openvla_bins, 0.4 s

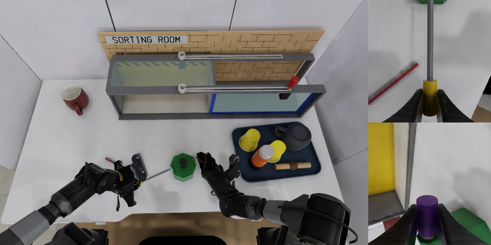R 62 125 828, -36 -48 80, 19 80 57, 19. L -161 204 776, 26 31 91, 42 82 -40, 13. Camera 868, 1 -45 -89

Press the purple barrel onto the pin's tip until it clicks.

121 129 126 129 129 126 14 134 126 129 128 128 128 0
